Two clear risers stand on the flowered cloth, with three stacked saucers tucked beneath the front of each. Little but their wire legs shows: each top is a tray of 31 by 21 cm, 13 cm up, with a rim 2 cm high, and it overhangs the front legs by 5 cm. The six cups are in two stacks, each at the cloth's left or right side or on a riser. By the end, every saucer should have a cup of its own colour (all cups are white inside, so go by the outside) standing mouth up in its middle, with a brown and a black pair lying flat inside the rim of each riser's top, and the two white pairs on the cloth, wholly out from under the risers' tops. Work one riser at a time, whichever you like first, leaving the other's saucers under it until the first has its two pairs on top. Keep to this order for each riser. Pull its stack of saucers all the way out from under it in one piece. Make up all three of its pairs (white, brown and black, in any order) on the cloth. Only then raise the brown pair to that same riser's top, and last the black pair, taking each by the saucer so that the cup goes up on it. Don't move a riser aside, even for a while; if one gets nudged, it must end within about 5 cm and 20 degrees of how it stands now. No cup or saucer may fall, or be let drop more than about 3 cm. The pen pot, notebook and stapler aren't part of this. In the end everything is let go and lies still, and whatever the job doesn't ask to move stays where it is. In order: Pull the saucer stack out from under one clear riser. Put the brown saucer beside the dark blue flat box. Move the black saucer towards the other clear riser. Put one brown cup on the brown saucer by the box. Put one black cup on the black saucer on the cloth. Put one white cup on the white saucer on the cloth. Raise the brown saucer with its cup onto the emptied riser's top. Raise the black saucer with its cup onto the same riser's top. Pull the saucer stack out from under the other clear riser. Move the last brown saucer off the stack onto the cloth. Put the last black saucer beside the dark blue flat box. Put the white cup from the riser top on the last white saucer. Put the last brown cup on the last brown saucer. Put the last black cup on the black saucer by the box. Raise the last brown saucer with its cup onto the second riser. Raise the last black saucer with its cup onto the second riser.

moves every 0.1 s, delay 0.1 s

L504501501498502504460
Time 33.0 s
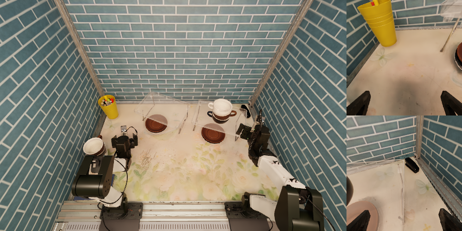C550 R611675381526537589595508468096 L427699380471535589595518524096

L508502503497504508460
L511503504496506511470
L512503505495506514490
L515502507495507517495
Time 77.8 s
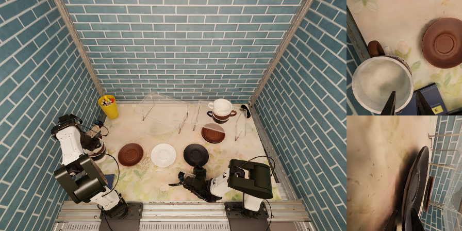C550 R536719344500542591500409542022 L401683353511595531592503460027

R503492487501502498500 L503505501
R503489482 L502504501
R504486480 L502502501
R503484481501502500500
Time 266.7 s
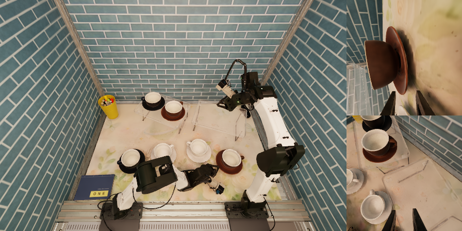C550 R561646397450572547570501572026 L566715335579541546465591479027

L511511506500502504500
L512508505500502503500
L513507505500502502495
L512507505500502502495
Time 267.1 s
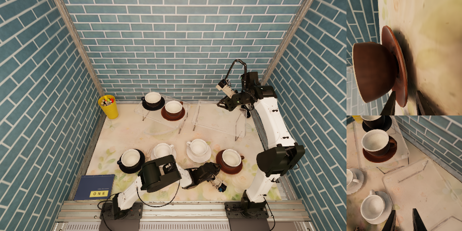C550 R561645397450572548570501572026 L571718338578542546463591479026

L510496503501502500488
L507485501502502498491
L506479500502502496490
L507474500502502495494
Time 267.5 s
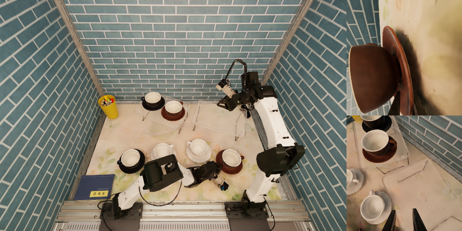C550 R561645397450572548570501572026 L573718340578542546463591479013

L507472500503502495495
L508470501503502494500
L508469501503501494493
L508469501503501493494
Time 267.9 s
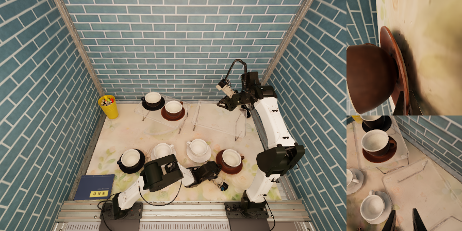C550 R562645397450572548570501572026 L573717340578542546463591479005

L506473500503502495500
L504478499502502496500
L504478499502502496500
L504479499502501496497
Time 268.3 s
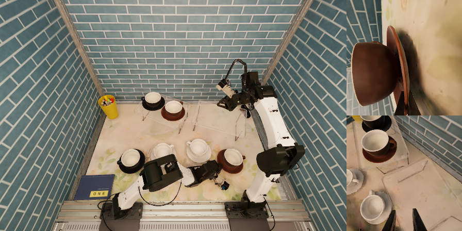C550 R562645397450572548570501572026 L573716340578541546464591480004

L505470500505501490497
L507462502508500483497
L509450503511499477497
L511436504513498472497
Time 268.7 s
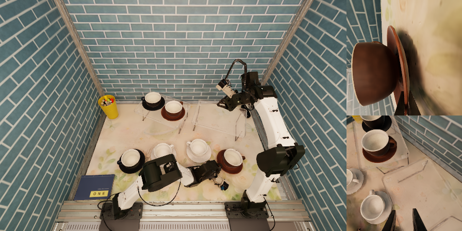C550 R562645397450572548570501572026 L572716339579541546464591481004

L512434504513498471497
L513433503513498470497
L511431504510498474497
L508431503508498479497
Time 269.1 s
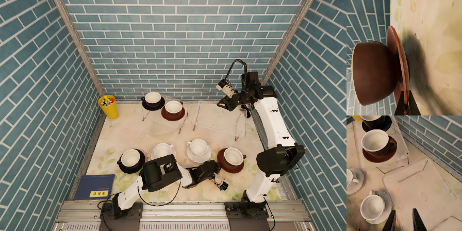C550 R562645397450572548570501572026 L573711340582531547472595486004

L508430502507498482497
L508425501507499482497
L509429502507499481497
L500431499505502484497
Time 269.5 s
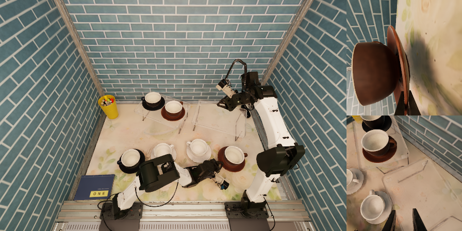C550 R562645397450572548570501572026 L572707340583531547472595486004

L489435496502505488497
L477433497502503491497
L473427501502500491497
L472423509503496490497
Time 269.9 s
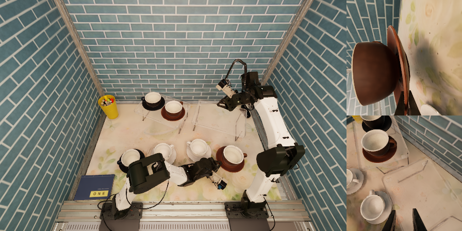C550 R562645397450572548570501572026 L566699337583535543469594485004

L471425514503494490497
L470431520503494491497
L468439523502494493497
L475451522502495493497
